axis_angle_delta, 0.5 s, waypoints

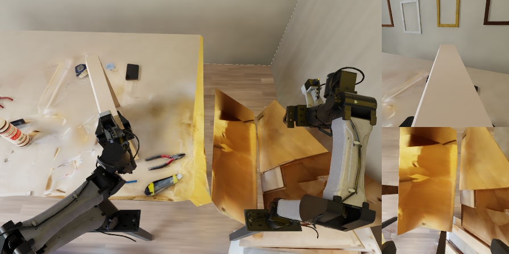R 275 -356 313, 44 2 -90, -2 -100 -3, 92. L 277 275 321, 91 41 7, 41 -91 0, 57. Camera -121 16 936, 51 -1 -86, -1 -100 1

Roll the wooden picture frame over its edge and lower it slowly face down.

right position: 0.0 0.0 0.0; gripper: 9.2
left position: -0.2 -1.2 -1.4; rotation: 0.73 -0.26 -0.64 3.9; gripper: 1.6
